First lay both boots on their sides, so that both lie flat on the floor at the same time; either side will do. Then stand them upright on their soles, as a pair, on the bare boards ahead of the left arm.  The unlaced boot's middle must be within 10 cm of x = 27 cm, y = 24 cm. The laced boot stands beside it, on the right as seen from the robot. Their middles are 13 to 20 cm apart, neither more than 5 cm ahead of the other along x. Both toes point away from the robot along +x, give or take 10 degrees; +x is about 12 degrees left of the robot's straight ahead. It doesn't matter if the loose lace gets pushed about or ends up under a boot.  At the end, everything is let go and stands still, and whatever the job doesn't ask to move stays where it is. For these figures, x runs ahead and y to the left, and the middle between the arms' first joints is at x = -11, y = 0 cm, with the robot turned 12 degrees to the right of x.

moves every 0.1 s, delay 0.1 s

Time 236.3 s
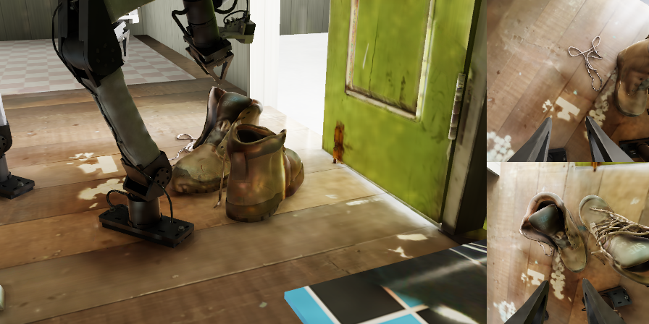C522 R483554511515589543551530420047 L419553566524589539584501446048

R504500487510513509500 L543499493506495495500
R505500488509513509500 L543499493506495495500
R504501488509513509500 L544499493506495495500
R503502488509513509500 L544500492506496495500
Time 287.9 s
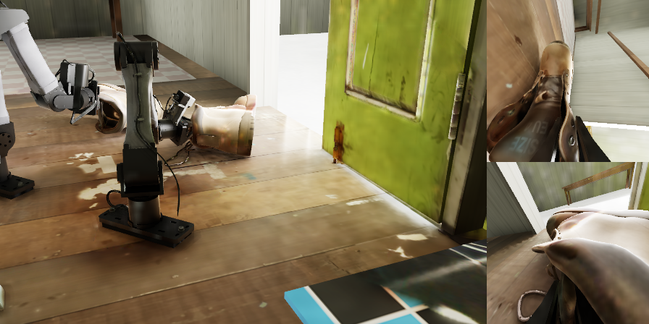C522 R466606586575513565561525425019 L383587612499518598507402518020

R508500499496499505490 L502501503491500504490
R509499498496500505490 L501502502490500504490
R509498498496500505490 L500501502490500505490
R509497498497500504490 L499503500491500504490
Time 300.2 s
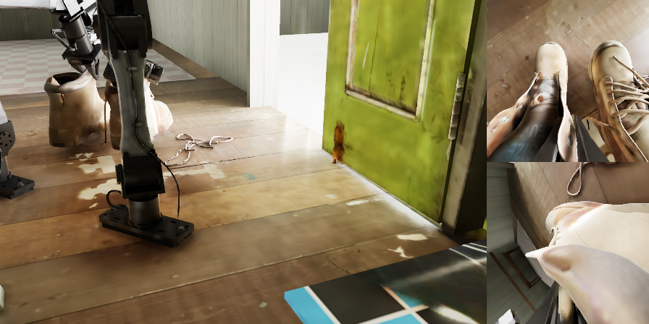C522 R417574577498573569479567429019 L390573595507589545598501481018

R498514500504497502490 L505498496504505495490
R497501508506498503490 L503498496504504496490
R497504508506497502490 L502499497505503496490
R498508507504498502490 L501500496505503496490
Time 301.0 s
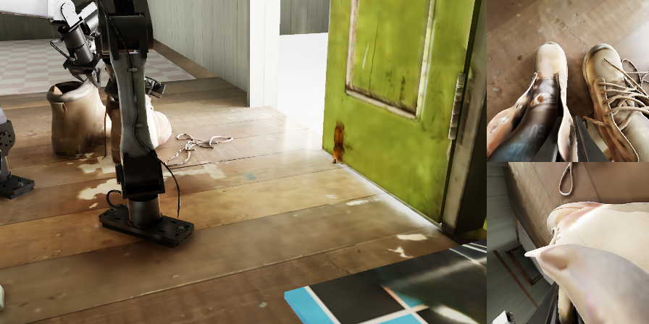C522 R417581575496570572477569431018 L391578594511588546597500478018

R499514502 L501503499501502498490
R499514503499497499516 L501502498500502498514
R499514503499498499516 L501502498500502498513
R498514503499498499514 L501502498500502498511
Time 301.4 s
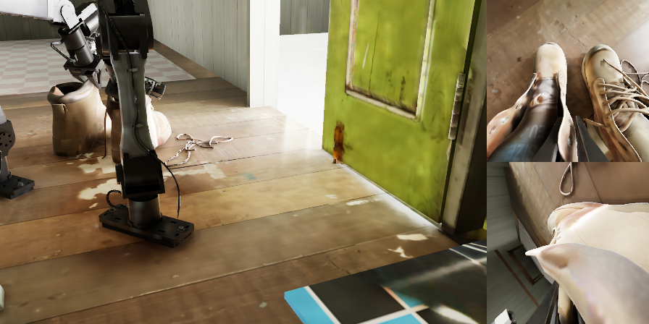C522 R417581576496568573477571433026 L391578596512586549597499477024

R499520496495498499500 L498506491497501500500
R500519495494498498500 L496510487494501501500
R500519495494498498500 L496511487494501501500
R500517493494498498500 L495507487494500501500
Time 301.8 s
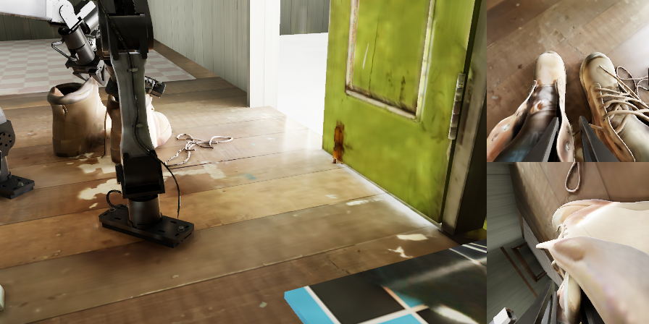C522 R417580577495566575477572435033 L392577597514584552597498476030

R500514490494498498500 L497502487495501501500
R500510485494498499508 L496494486495500501510
R501506481494498499508 L495489484496500500510
R501501474493498499510 L495482482496500500513
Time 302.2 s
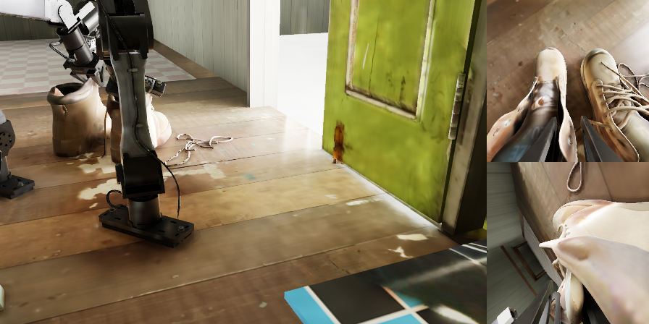C522 R417579577495565576478574436038 L391577595513585550597499476037

R501498467492498499506 L496474482497500500508
R502495462491498498500 L497470482498500499505
R503493458490498497500 L497473481
R504489458490497496505 L493471480496499500500
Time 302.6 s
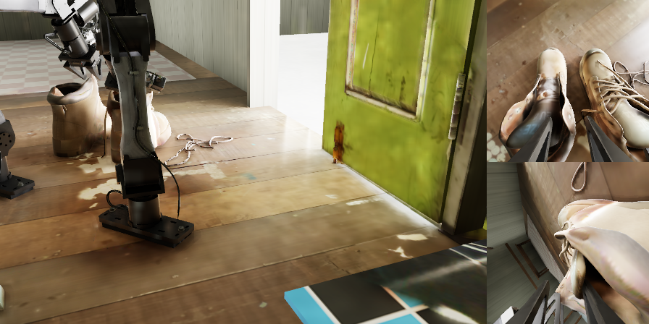C522 R418573573493562578478575438046 L390570592514585551597499475048

R506486460490496495500 L491467480495499500500
R514493459487498494500 L483466482496499500500
R519496459485499495500 L474469481496499500500
R525501459484500496500 L466479482495499501500
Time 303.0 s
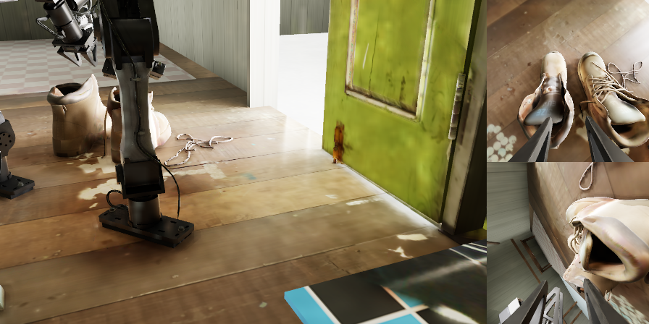C522 R419562566492559580478578441050 L388559588515584552597498475048

R526505460485500496500 L465486485495500502500
R525511463485499497500 L471491487495501502500
R518516466484498497500 L479494488495503501500
R514522468483497497500 L484495490495503500500
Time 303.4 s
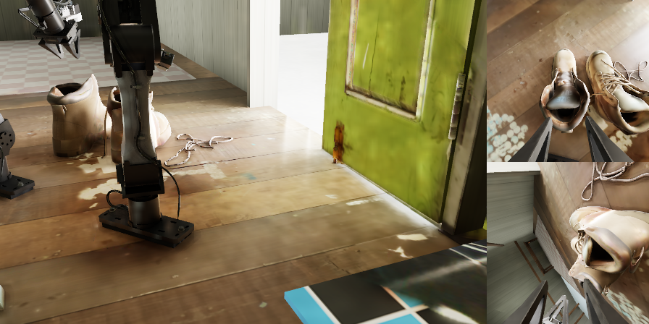C522 R427555560494558581477579443050 L377555586512585551598499478048

R511526470483497497500 L487495491496503500500
R509526472484497497500 L490495492497503499500
R508527472484497498500 L491495492497503499500
R507529473484497498500 L492495493498502499500
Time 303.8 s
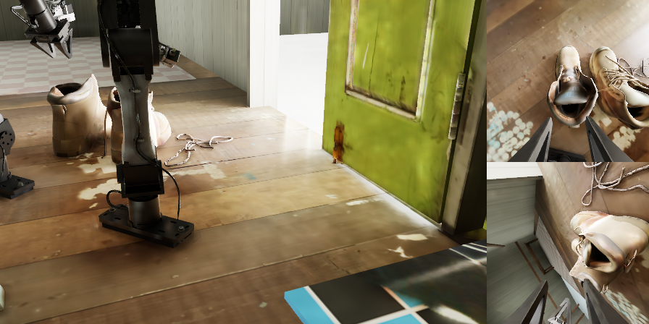C522 R430553558495558581477579443050 L372554585512586550597500477048

R507532473483497498500 L492495493497502499500
R507533473483496498500 L493496493497502499500
R505532474483496498500 L495496493497501499500
R502532476483497498500 L498496494
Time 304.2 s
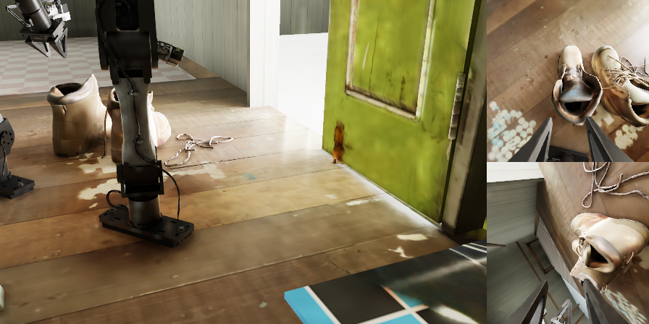C522 R433552556495558582477579443050 L369554585512586550597500477048

R499532477483497498500 L500496494
R499532478483497498500 L500496494
R499532478483497498500 L500496495
R499531479483497498500 L500496495
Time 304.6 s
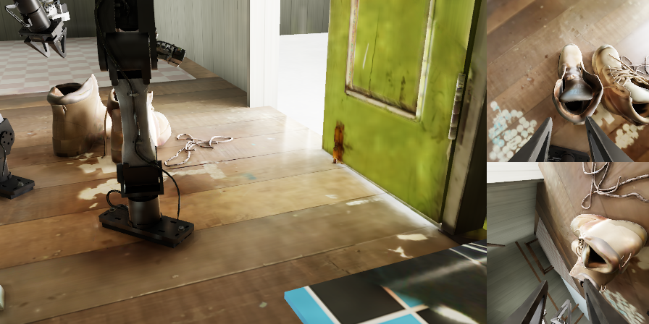C522 R434553555495558581478578442050 L369554585512586549597500476048

R499530480485498498500 L501497496
R500526482486498498500 L501499497
R501522485488499499500 L501501498
R501516488491499499500
